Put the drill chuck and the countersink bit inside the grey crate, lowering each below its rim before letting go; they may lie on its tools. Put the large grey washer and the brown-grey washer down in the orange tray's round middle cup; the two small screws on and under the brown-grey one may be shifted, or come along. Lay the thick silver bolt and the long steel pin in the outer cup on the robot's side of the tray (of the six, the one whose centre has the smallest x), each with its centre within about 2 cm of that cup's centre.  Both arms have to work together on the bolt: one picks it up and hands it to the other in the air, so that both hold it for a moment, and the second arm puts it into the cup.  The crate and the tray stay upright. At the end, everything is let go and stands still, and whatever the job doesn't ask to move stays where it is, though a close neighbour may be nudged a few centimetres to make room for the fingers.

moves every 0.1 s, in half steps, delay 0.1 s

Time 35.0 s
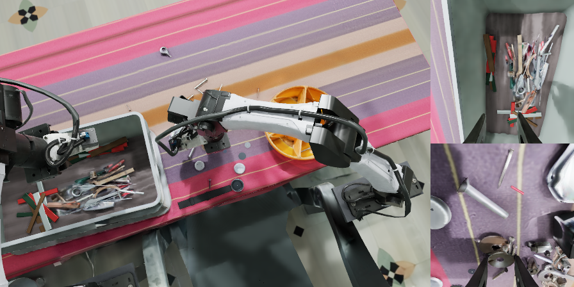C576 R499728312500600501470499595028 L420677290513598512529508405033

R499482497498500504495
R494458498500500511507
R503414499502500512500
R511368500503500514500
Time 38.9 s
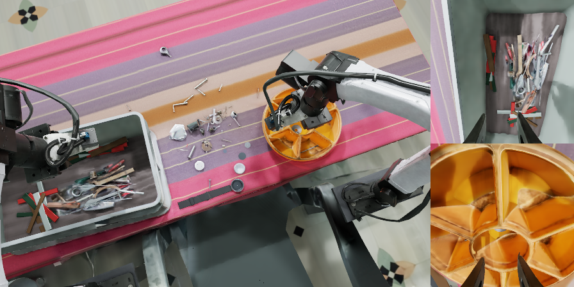C576 R558711323503600498463503593034 L420677290513598512529508405033

R412458481505558504500
R388486471501580503500
R374512463498596499505
R374518458497606497505
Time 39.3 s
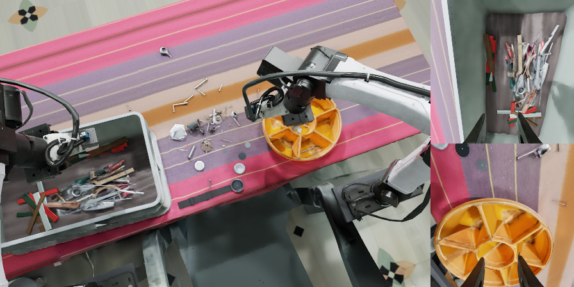C576 R543704321498600501485498599035 L420677290513598512529508405033

R372514459498610499506
R369512460500612500500
R373514462498614499500
R373518462499614497500
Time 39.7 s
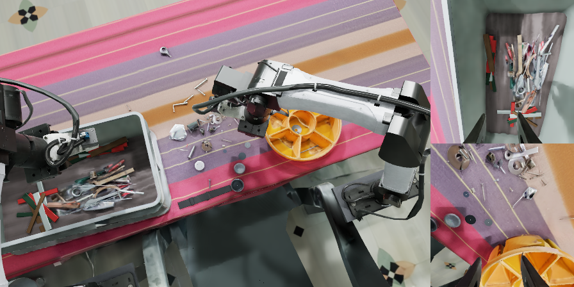C576 R521707315499600501533499594041 L420677290513598512529508405033

R389526465499606497500
R403534467501600498500
R425548472501570498500
R434562476501544498500
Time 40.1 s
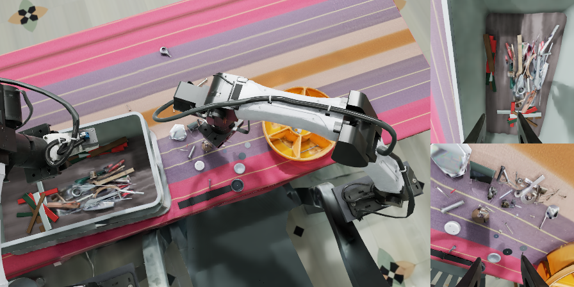C576 R502712311500600501573500569041 L420677290513598512529508405033

R459560480501524498500
R475550483502514496500
R486526487503508499500
R491514490
